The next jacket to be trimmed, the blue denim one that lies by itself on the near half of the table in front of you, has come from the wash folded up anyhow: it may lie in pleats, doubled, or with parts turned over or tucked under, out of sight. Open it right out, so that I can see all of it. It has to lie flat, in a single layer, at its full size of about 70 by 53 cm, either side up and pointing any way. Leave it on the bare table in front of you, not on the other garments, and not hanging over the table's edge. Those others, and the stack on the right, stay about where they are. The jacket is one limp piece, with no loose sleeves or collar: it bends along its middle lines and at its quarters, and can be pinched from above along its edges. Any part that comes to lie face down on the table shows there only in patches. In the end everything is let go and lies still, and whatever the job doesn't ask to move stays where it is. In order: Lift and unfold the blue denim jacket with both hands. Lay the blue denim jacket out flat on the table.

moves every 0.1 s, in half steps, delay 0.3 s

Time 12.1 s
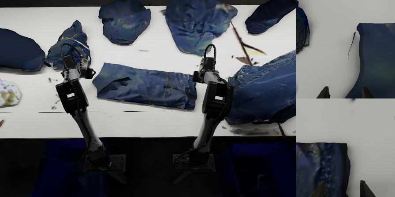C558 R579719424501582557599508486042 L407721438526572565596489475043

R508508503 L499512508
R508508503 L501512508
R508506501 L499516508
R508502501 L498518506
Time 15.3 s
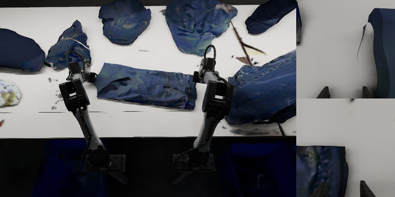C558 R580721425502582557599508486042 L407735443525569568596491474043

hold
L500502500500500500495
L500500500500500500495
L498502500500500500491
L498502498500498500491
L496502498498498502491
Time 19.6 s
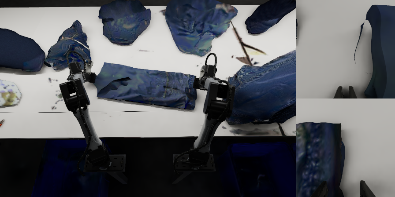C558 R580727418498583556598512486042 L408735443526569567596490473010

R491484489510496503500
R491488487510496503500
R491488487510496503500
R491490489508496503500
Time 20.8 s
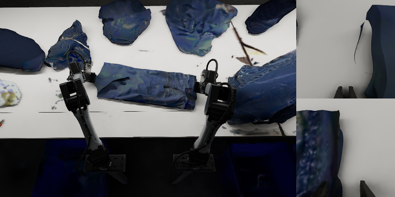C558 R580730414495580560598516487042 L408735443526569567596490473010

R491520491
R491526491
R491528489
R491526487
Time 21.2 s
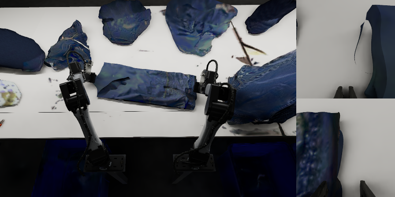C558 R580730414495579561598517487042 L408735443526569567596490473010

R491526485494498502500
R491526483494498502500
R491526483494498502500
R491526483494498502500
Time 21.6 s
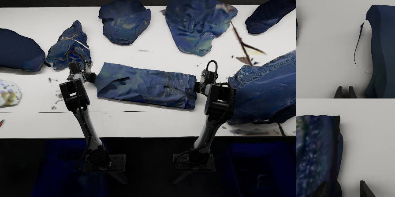C558 R580730415495577563598516488042 L408735443526569567596490473010

R500500500500500500500
hold
hold
hold
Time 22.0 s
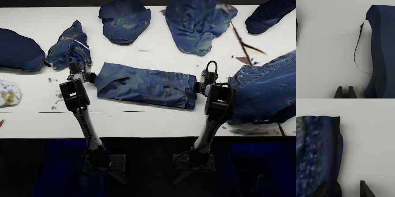C558 R580730415495576564598516488042 L408735443526569567596490473010

R500500500500500500495
R500500500500500500495
R500500500500500500491
R500500500500500500491
R500500500500500500491
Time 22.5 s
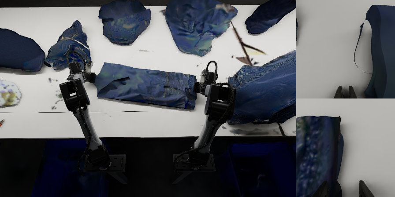C558 R580730415495576565598517488039 L408735443526569567596490473010

R500500500500500500491
R502500500500500500491
R502500500500502498491
R502500500500502498491
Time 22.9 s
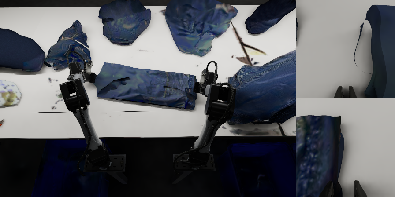C558 R580731415494576565598517489026 L408735443526569567596490473010

R502500500500502498491
R500498500500500500493
R502496500500500500495
R502496500500500500495
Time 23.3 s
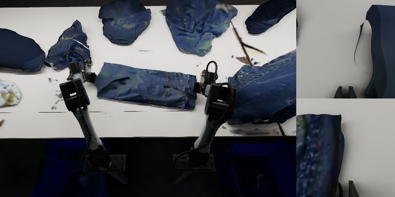C558 R579731415494576564598517489013 L408735443526569568596490473010

R502496502500500500495
R502496502500500500495
R502498500500500500506
hold
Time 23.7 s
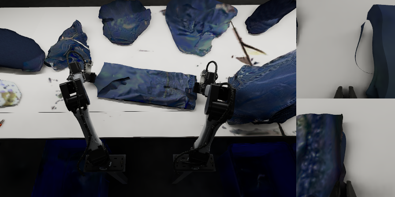C558 R579731415494576564598517489009 L408735443526569568596490473010

hold
hold
hold
hold
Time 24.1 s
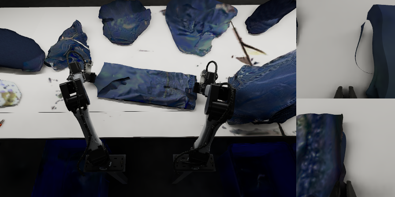C558 R579731415494577564598517489009 L408735443526569568596490473010

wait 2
R502482502 L500484500
R502466504 L502468500500502500500
R504434506 L502438498500504500500
R505406510 L504408498502508502500
R507380514506498498500 L504384496502510502500
R507368518508498497500 L506364494504512502500
R508364526510498497500 L508352495506510502500
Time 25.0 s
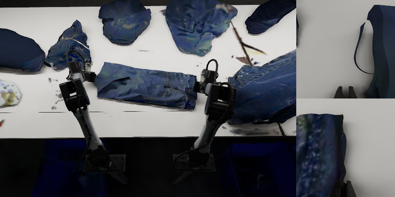C558 R579729415493579561598517489009 L408734443526570567596490473010

R512362529512498497500 L508350495508508503500
R515360541514496495500 L504352500508504505500
R518356549516494493500 L504352504508504505500
R518360559515492491500 L507354508508502505500
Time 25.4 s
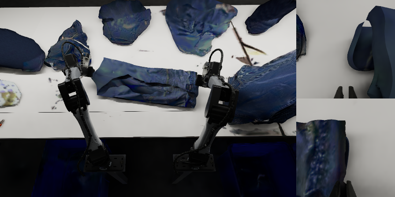C558 R579717416491580559598519489009 L408723443528571564595488472010

R521374565513492491500 L507362508508500505500
R519424547507496491500 L508412499
R516462525505498492500 L505466492
R515484507505500492500 L503512486492504501500
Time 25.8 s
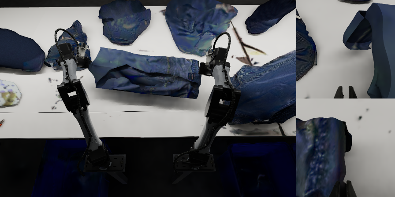C558 R580695424488578561598521492009 L408701446527569567596489473010

R515484509507500491500 L503518488492504501500
R515480515511500491500 L502510496
R515478517511500491500 L500506500
R513478517512500493500 L500502502502506504500
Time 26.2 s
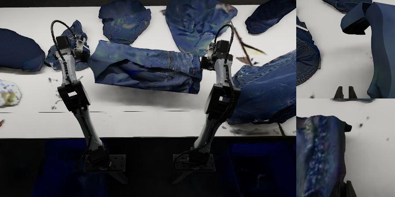C558 R580691427487579560598521493009 L409692446526568568596490474010

R513478517512500493500 L500498502504506504500
R511478517512500493500 L500494502504506504500
R511480515510500495500 L500492502504504504500
R509482511508502495500 L500492502504504504500
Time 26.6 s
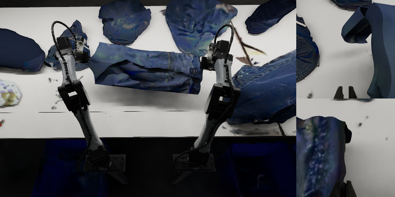C558 R580691427488579560598519494009 L409694445526570567596489474010

R509484509508502497500 L500492502504504502500
R509488507506502498500 L500492502
R506490506 L500492502
R506492502 L500494502
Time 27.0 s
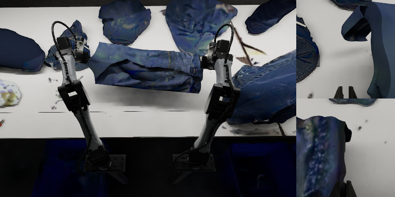C558 R581690428488578561598518495009 L409694446526570567596490474010

R506492502 L500496500
R506494500
R504494500
R504496500
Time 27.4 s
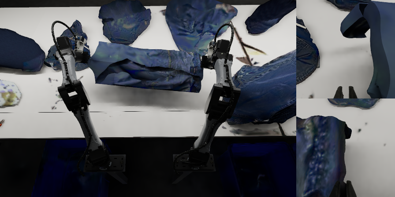C558 R581690429489577563598518496009 L409693446526569567596490472010

R504496498
R504496498
R504496498
R504496498
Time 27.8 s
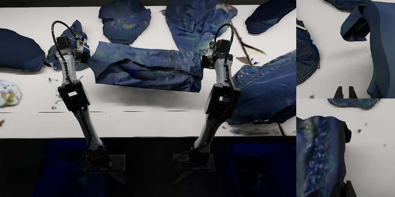C558 R581689429489577563598518496009 L409693446527569567596491472010

R504496498
R502496498
R504496498 L498500496500496500500
R504494496 L496498496500494500500
R506492496504502500500 L494490494502490500500
R508490493 L492470495506488502500
R507490491506502500500 L488460495510488501500
R509492489506502500500 L486458497510488501500
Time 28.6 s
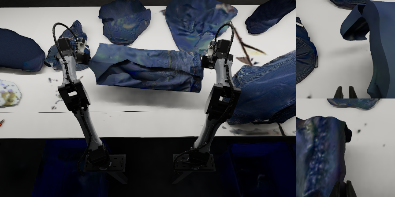C558 R581689429489577563598517496009 L409697446528570566595489472010

R507498491 L484466501508488501500
R506502494 L484476501506488500500
R506506496 L482482501504488500500
R506510494 L482484501502488500500
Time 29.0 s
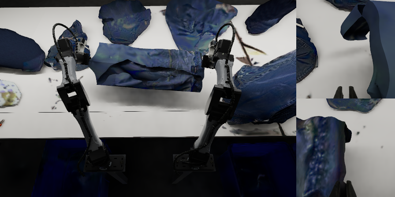C558 R582687428490575565599517496009 L410694445527568568595490472010

R504510494 L482478501502488500500
R503510492 L482478501502490502500
R503508492 L484480501504490502500
R503506492 L484482501502492502500
